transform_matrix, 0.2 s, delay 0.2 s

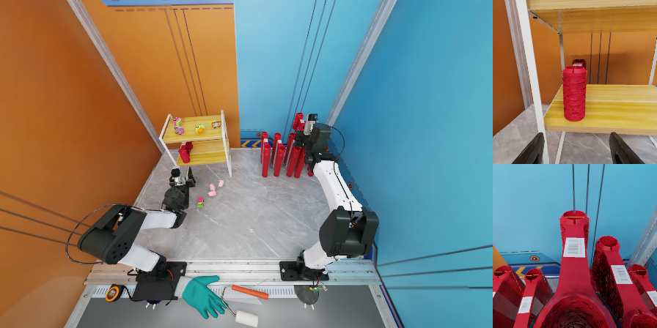R 522 -331 338, 97 -2 -26, -3 -100 -2, 35. L 402 255 202, 98 18 12, 18 -98 0, 58. Camera -54 -62 794, 64 0 -77, 0 -100 0
right matrix: 0.258 -0.027 0.966 0.522 -0.023 -1.000 -0.021 -0.331 0.966 -0.017 -0.258 0.338; gripper: 0.035
left matrix: -0.117 0.184 0.976 0.402 -0.026 -0.983 0.182 0.255 0.993 -0.004 0.120 0.202; gripper: 0.058

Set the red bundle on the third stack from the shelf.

right matrix: 0.251 -0.006 0.968 0.521 -0.001 -1.000 -0.006 -0.328 0.968 0.000 -0.251 0.299; gripper: 0.000
left matrix: -0.117 0.182 0.976 0.402 -0.026 -0.983 0.180 0.255 0.993 -0.005 0.119 0.202
